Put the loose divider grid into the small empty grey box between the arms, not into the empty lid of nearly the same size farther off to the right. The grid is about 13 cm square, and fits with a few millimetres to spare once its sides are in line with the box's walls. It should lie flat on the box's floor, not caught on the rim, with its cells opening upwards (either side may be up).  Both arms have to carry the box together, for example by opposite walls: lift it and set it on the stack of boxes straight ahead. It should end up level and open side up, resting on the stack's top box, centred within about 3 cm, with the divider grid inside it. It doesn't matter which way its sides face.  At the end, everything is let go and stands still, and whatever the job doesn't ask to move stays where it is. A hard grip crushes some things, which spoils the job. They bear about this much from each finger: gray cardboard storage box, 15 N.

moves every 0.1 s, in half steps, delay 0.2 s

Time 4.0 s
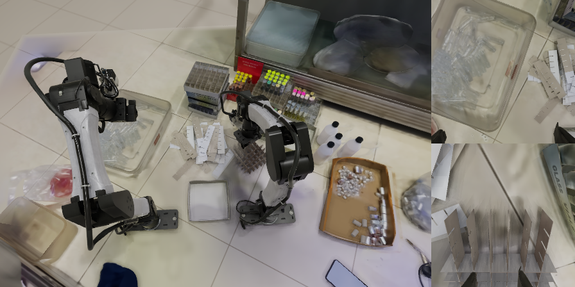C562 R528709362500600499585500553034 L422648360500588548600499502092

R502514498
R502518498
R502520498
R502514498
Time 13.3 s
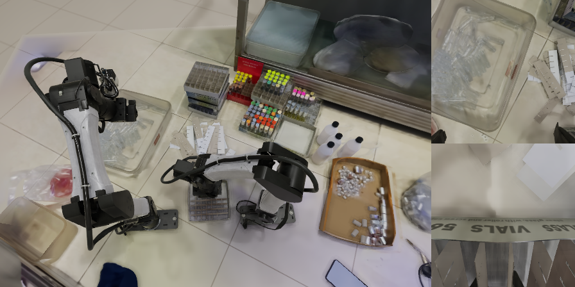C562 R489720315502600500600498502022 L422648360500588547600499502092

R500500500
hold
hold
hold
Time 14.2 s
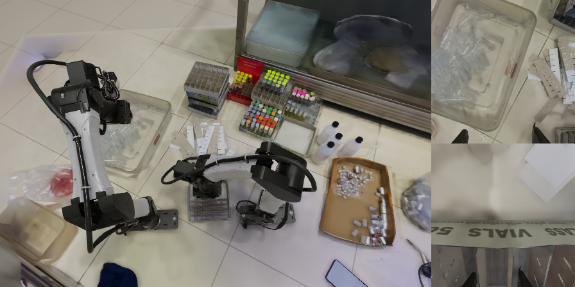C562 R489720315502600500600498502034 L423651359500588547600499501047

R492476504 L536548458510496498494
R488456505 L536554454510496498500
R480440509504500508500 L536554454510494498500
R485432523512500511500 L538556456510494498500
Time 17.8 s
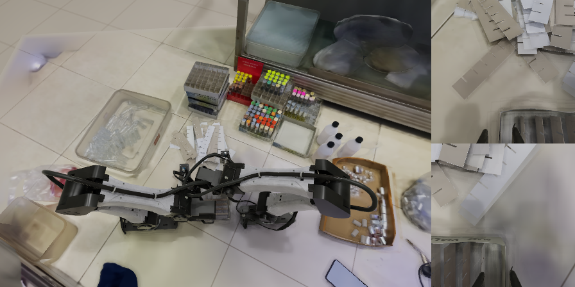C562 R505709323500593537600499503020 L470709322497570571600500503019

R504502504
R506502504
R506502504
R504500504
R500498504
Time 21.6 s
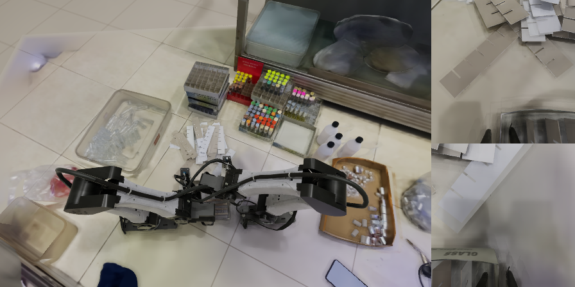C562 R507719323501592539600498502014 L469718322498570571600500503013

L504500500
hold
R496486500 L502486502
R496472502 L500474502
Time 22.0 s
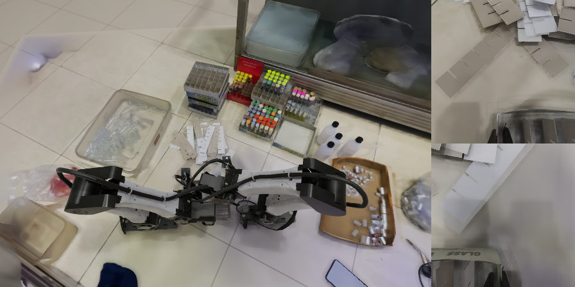C562 R507719323500592539600499502004 L470718323499570572600499502003

R494458508 L502458506
R495450512500498502500 L504448510498496498500
R495450518 L503448514
R497452520500494502500 L505452514498496498500
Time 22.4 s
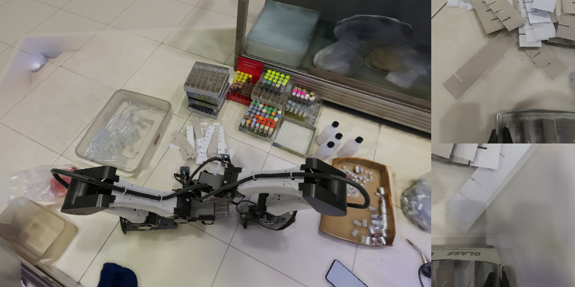C562 R506716324501592539600498502004 L469714323498570572600500503003

R497468512500494502500 L506466510
R498482506500494502500 L508480504
R498488502 L506486502
R498490500 L506488500
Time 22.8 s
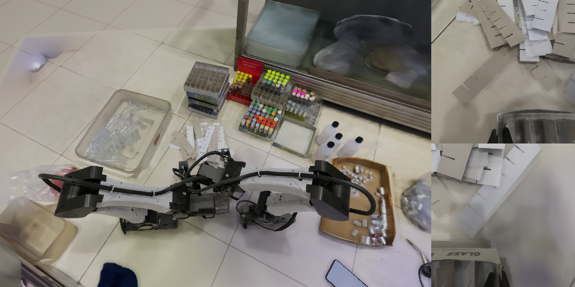C562 R506710326500592540600499503004 L469709325497570572600500505003

R496490500 L506488500
R496490500 L506488500
R498492500 L506490500
R498494500 L506494500
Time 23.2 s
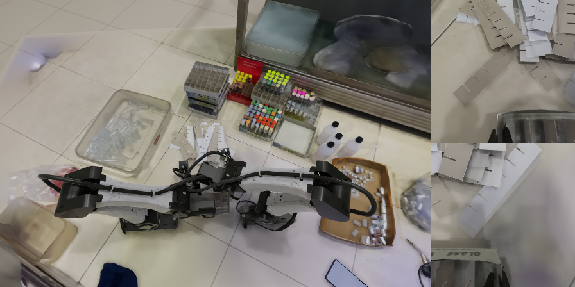C562 R506710326500592540600499504004 L469708325496570571600500505003

R496496500 L506496500
R496498498 L504498500
R496500498 L504498500
R496500500 L504498500
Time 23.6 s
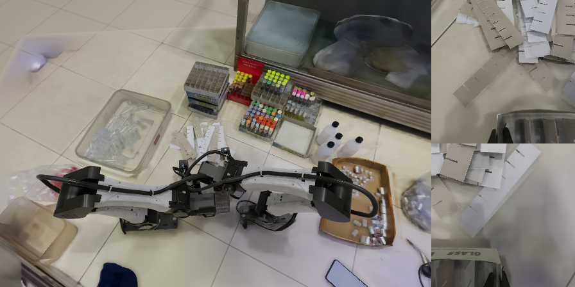C562 R506709327499592540600499505004 L469708325496570571600500505003

L504498500
hold
L504498500
L504498500
L504498500
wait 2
R497482512498496500500 L500480510502496500500
R497464526498494500500 L497462522502494500500
R494434552500490500500 L496434544502490498500
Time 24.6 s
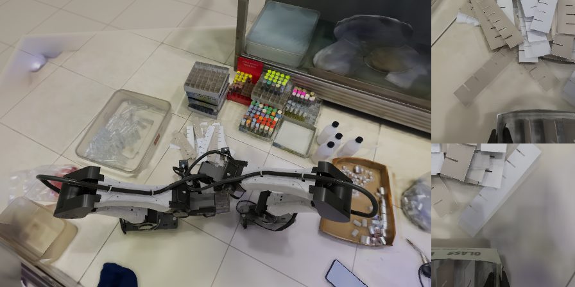C562 R506708327499592539600499505004 L469707325496571571600500505003

R493416568500486500500 L493416558502490498500
R495408578500486500500 L493408572
R496412580500486498500 L495410576500504506500
R498418582498490498500 L494418580498508508500
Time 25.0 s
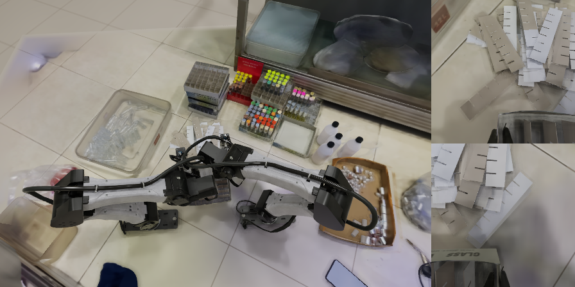C562 R505696336498592539600499506004 L469695333492570571599497514003

R502422584498492498500 L496422584498510510500
R502428588498492498500 L498430588496512510500
R506432590498494496500 L500434590495512512500
R508438594500496496500 L500442596494514510500
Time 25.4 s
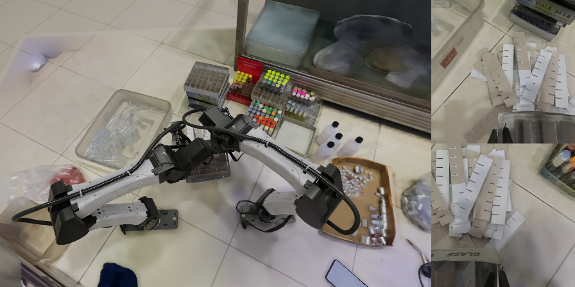C562 R505680352495592540600501509003 L468679348492569572599495516003

R510442597502498496500 L500446598494514510500
R510454589504500496500 L502458590494514510500
R513464579508502494500 L504468582494514508500
R515470573508504494500 L505476576494514506500
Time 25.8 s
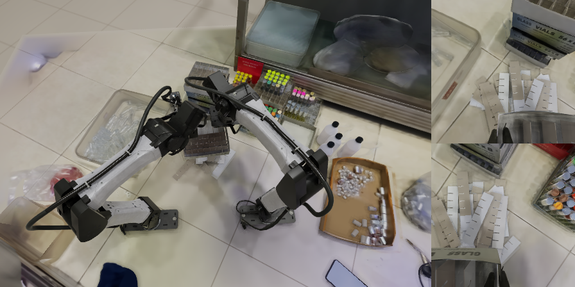C562 R504668368494591541600503510003 L468666365492569572599497514003

R515474573510506494500 L505478576496512504500
R515476575510506494500 L505480578496510504500
R515478577512506495500 L506482580496510504500
R512490553508504492500 L504494554496508502500
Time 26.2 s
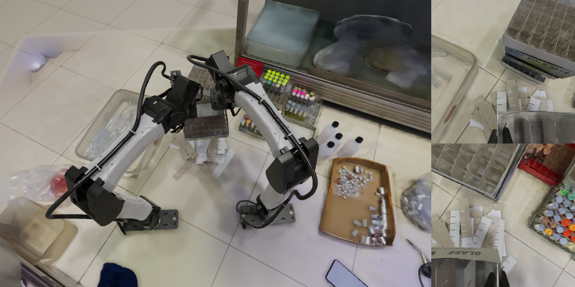C562 R505661381494589546600503508003 L468659378494570571600499510003

R510492552510504492500 L504496554496508502500
R511488565512506493500 L503494564498506502500
R512486581514508493500 L506490582498506500500
R512492585514506493500 L506498586496506500500
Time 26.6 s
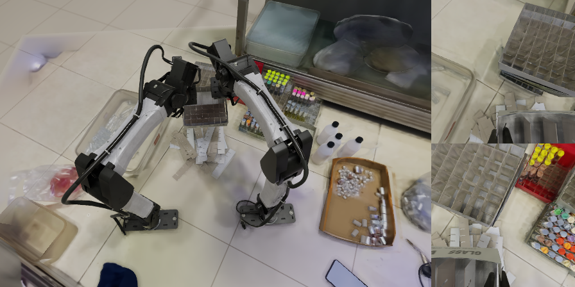C562 R505657391494586551600503507003 L469655389496570571600500507003

R512496587514506493500 L506500586496508500500
R512496585512506493500 L506502584496508500500
R510502587510504492500 L506508584496506500500
R508506588510504492500 L506512586496504500500
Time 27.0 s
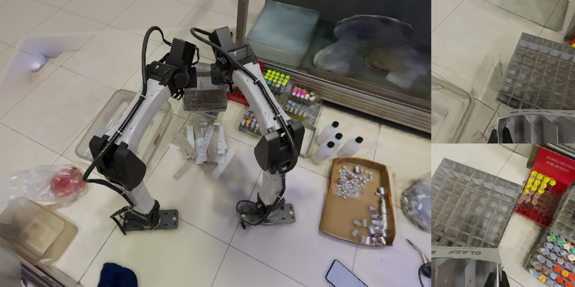C562 R506654405495581559600503504003 L469652404496570572600500505003

R508512588508502492500 L504516586494504500500
R506518584504502494500 L504524582494504498500
R507522576502502494500 L505526576496504498500
R505524556 L505528556
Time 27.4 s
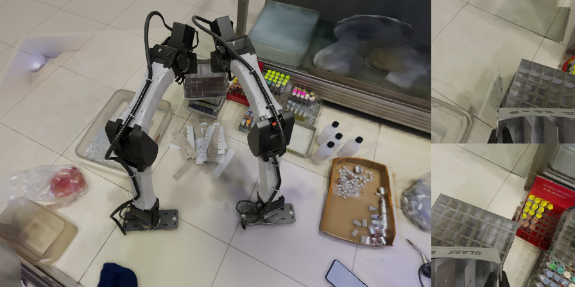C562 R506653419496577564600502504003 L469651418496570571600501504003

R506528546 L506530544
R504528540 L504530538
R505526530 L505528528
R503534522 L505536522
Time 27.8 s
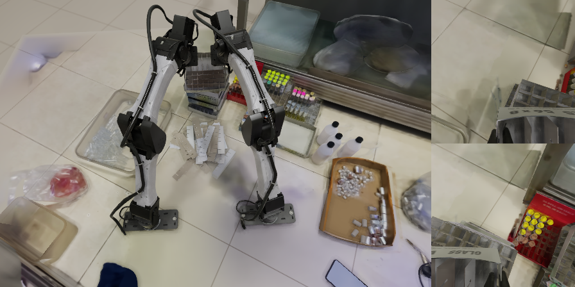C562 R506654428497576565600501504003 L469653427497570571600501504003

R503536518 L505538518496504498500
R503536518 L503538518
R503540514494502498500 L503542514492502498500
R502548510492502496500 L502548506490502500500
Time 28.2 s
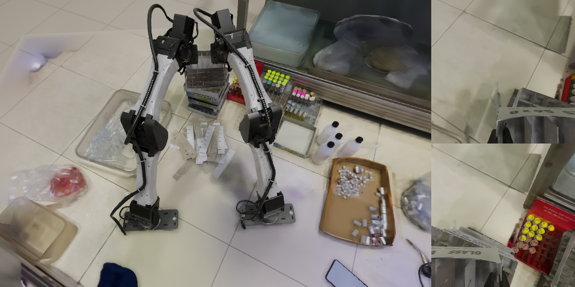C562 R506655432496575566600502504003 L469653431497569573600500503003

R502554508492502496500 L502552508490502500500
R504554506492502496500 L504556506490502500500
R506548498492504496500 L506552504492502500500
R508534494492504496500 L508542502494502498500
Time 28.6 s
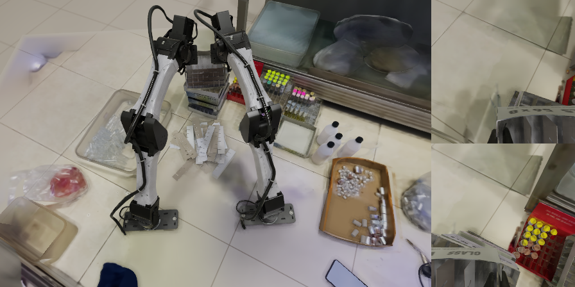C562 R505658434496574567600502504004 L469656432497569572600500504003

R508526492492504496500 L506534496492502498500
R508520492494504496500 L506524494494502498500
R508518492494504496500 L506522494494502498500
R508518492494504496500 L504522492494502498500
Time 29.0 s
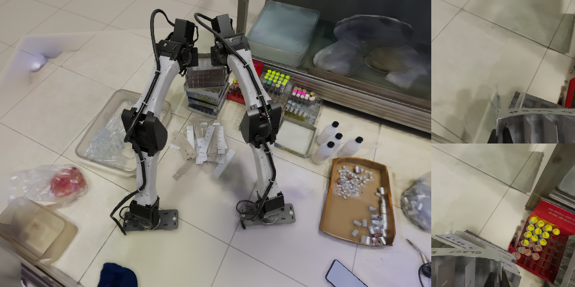C562 R506661435496575566600502504004 L469659433497569572600500504003

R510518492494504496500 L504522492494502498500
R508516494496504496500 L504516492494502498500
R508506496 L504506494
R508498498 L502498496
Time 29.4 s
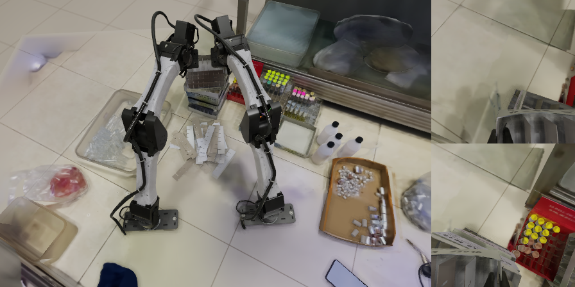C562 R506663434497577564600501504003 L469662433497571570600500503004

R506494500 L500496498
R504492500 L500494498
R504492502 L500492500
R504492502 L498492500
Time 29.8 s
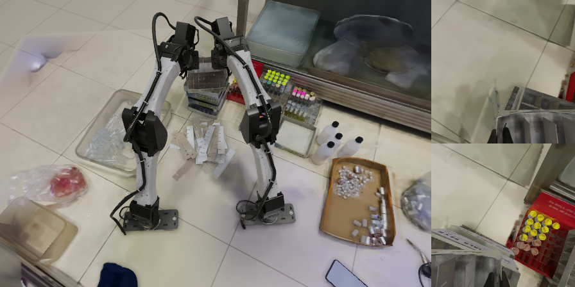C562 R507664433498578563600500503003 L470663432499572569600500502003

R502492502 L498490500
R502492502 L498492500
R502494502 L498492500
R502494500 L498492500
R500494500 L498492500
R500496500 L498492500
L498494500
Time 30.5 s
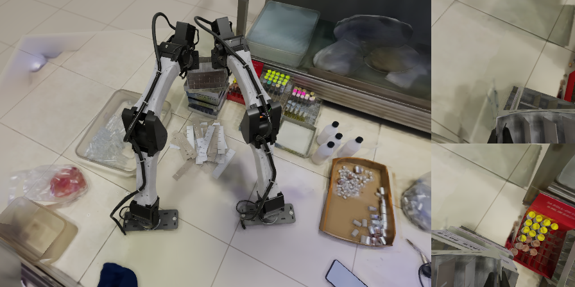C562 R507664434499577564600500503003 L470663432499572569600499502003

L498494502
L498494500
L498494502
L498496502
L498494502
L498496502
L498496502
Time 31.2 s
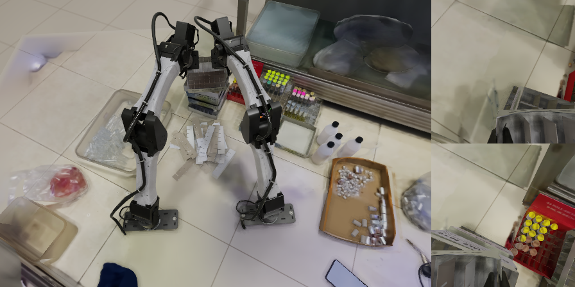C562 R507663434499577564600500503003 L470662432499572569600499502003

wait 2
R500502500 L500502502
R500506500 L500506502
R498510500 L500512500
R498518496 L502518498
R498526494 L502528494
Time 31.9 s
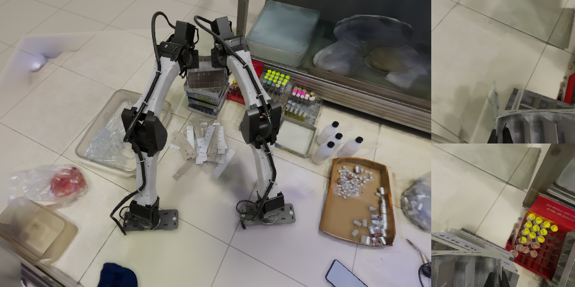C562 R507663434499576565600500502003 L470661433499571571600499503003

R500534494494498500500 L502534494
R500536494492498500500 L500538494494500502500
R498536494492498500500 L500538494494500502500
R498536494492498500500 L500538494494500502500
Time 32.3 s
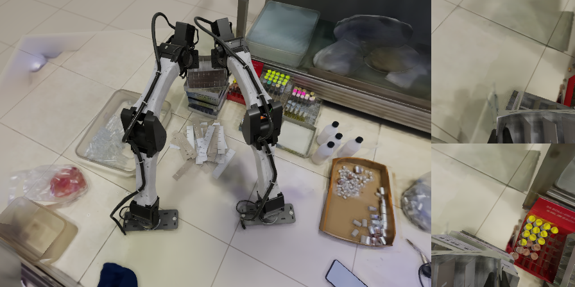C562 R507663434499575567600500502003 L470662433499570572600499503003

R498534494492498500500 L500536492492502502500
R498530492492498500500 L500532492492502502500
R496528492492498500500 L502530492492502502500
R496528492492498500500 L502530492492500502500
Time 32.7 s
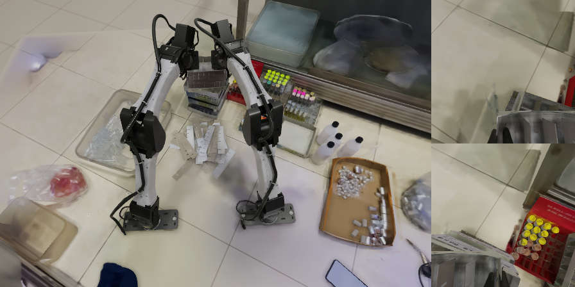C562 R507664434498574567600501502003 L470663433499569572600499503003

R496524494492498500500 L502530492492500502500
R498520496494498498500 L500524494494500502500
R498514498 L500518496
R498512500 L500516498
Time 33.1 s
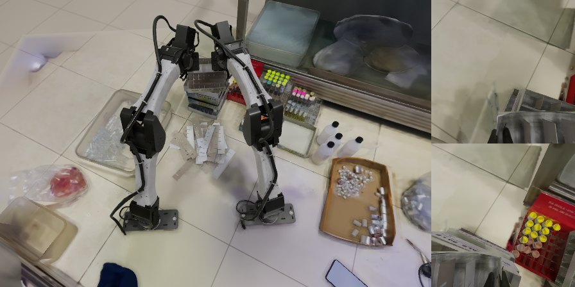C562 R507666434498576566600501502003 L470664433499570571600499503003

R500510500 L502514498
R500510502 L502514498
R500508502 L500512500
R500508502 L498512500
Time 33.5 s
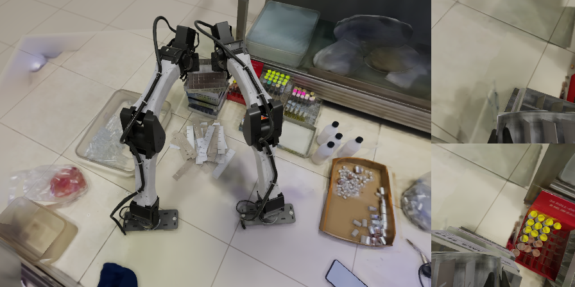C562 R507666433498576565600501502003 L470665433498570571600499503003

R500508502 L500510500
R500506502 L500510500
R500506502 L500510500
R500506502 L500510500
R500506502 L500508500
R500506502 L500508500
R500506502 L500508500
R500504502 L500508500
R500504502 L500506502
L500506502
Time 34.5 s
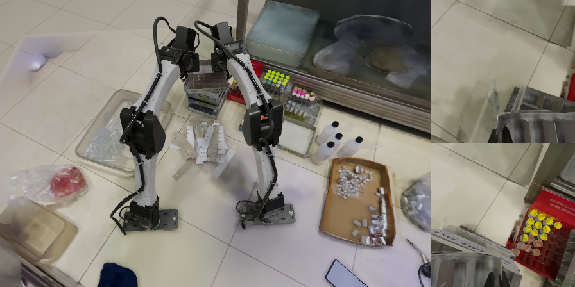C562 R506667433498576565600500502004 L470665432498571571600499503003

L500506502
L500504502
R502500502500500500513 L500504502500500500513
R502500502500500500513 L500502502500500500513
R496492502500500504507 L504498504500502500506
R490486500502500506500 L510492502
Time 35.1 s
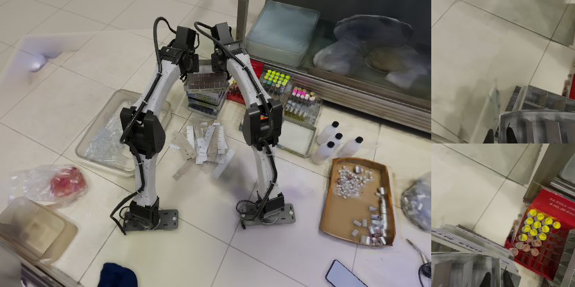C562 R507668433500577564600498502012 L469666432497571570600501504012

R490478500502500508500 L512478507504504496500
R490470500502500508500 L512462509506504494500
R490460500504500508500 L512450509508504494500
R490448502506500508500 L512440511510504494500
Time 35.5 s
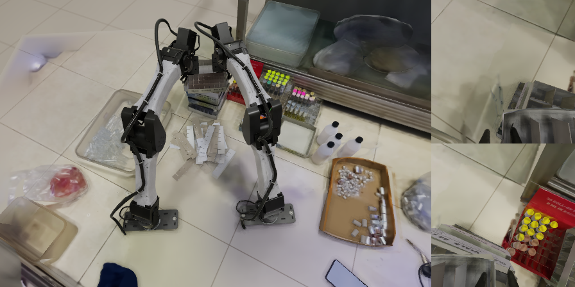C562 R508668434501578563600497502016 L468668431495574567600503504015

R490436498508500508500 L512430509512504493500
R490428496510500508500 L512426505512504493500
R491424480512500511500 L513426487512504493500
R490422464512500511500 L513426473512504493500
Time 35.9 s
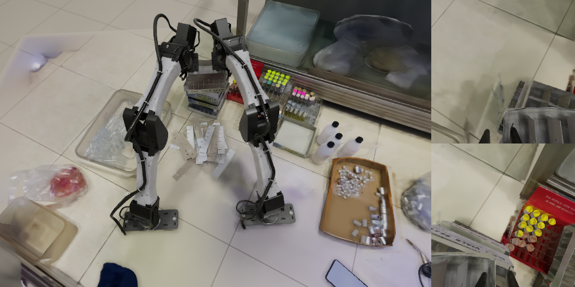C562 R508666433502580560600496502016 L468664431495575566600503504015

R490428454510500510500 L516430463510504492500
R490418448514500511500 L518424457510504492500
R490414450515500513500 L518424459512504491500
R490418458515500513500 L516432467514504491500
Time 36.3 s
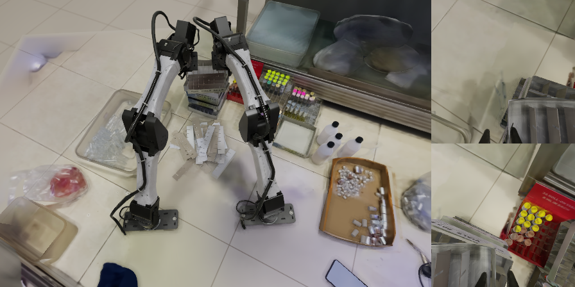C562 R508664430503581559600495503016 L468661428494575566600504505015

R490428465513502513500 L513440471512504491500
R489438467511502513500 L515440475512504491500
R489440467511502513500 L517440475512504491500
R490438465511502513500 L517442473512504491500
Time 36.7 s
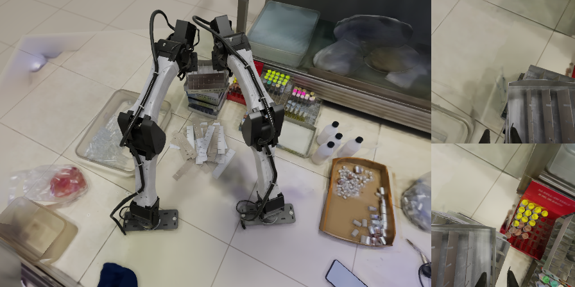C562 R508660426502580560600495503016 L468658424493575566600505505015

R489432467513502513500 L515442475512504491500
R489436471513500513500 L515444481513504489500
R489440477513500513500 L515448487513504489500
R491444480511502513500 L515452489512504491500
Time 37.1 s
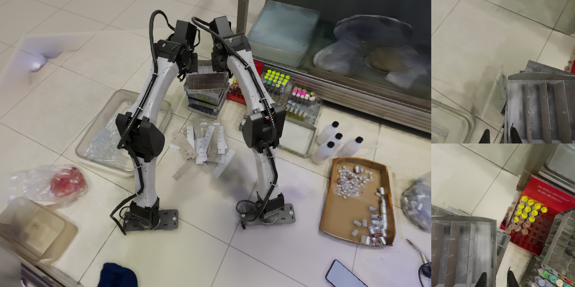C562 R508659423503580560600494503016 L468657421493575566600505505015

R489444481511502513500 L515452489512504491500
R489444481511500515500 L514448491512504491500
R489444483513500515500 L514452491510504490500
R489446483511500513500 L512468495508504492500
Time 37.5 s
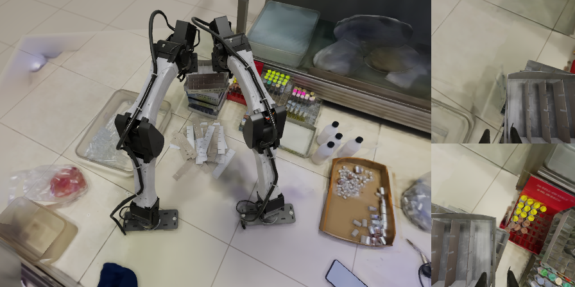C562 R508659423503580560600494503016 L468655421494574567600504505015

R491462488508500510500 L510482500504504494500
R492486496502498506500 L508492500
R494500500 L506498500
L504498500
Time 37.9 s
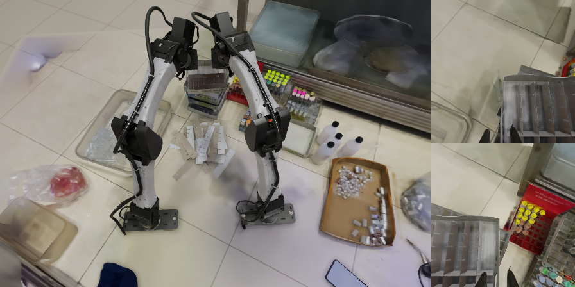C562 R507651421500577564600499502016 L470651420497571570600501504015

hold
hold
hold
hold
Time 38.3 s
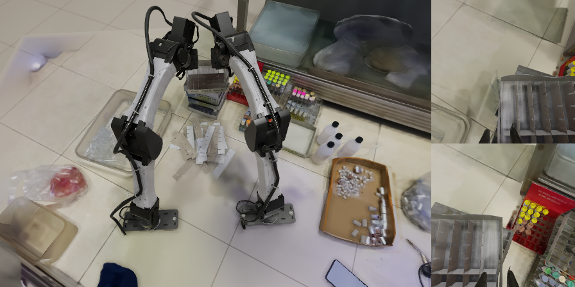C562 R507651420498577564600500503016 L470650420498571570600500503015

R502504502
R502504502 L500504502
R502504502 L500504502
R502504502 L500504502
R502504502 L500506502
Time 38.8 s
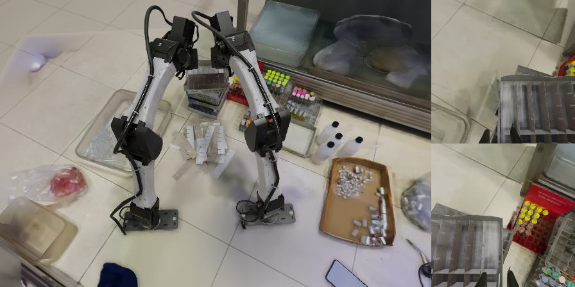C562 R507651421498577564600500503016 L470650419498571570600500503015

R502504502 L500506502
R500504502 L500506502
R502504502 L500506502
R502504502 L500504502
R500506502 L500506502
R500506502 L500504502
R500506502 L500506502
R500506502 L500506502
R500506502 L500506502
R500506502 L500506502
R500504502 L500504502
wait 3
